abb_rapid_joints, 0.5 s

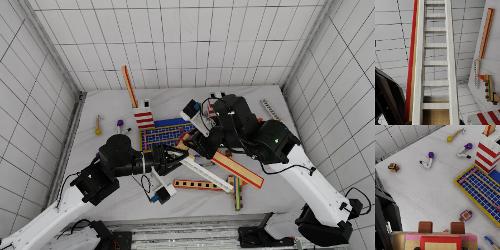R joints 47 81 108 -67 -13 -2, 218 -21 382, 35 70 -63, 84 -53 -12, 32. L joints -45 58 58 -12 33 98, 173 0 353, 19 -97 -18, -1 18 -98, 31. Camera -99 -2 933, 55 -2 -83, -4 -100 0
T_ROB_R: MoveAbsJ [46.8,81.1,107.8,-66.6,-13.0,-1.9], vmax, fine, tool0;
T_ROB_R: g_MoveTo 32.3;
T_ROB_L: MoveAbsJ [-44.7,58.0,58.3,-12.2,33.3,98.0], vmax, fine, tool0;
T_ROB_L: g_MoveTo 31.2;

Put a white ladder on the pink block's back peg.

T_ROB_R: MoveAbsJ [45.9,80.6,110.6,-70.0,-13.3,-2.9], vmax, fine, tool0;
T_ROB_R: g_MoveTo 53.3;
T_ROB_L: MoveAbsJ [-44.6,58.0,57.8,-11.5,33.3,98.3], vmax, fine, tool0;
T_ROB_L: g_MoveTo 0.0;
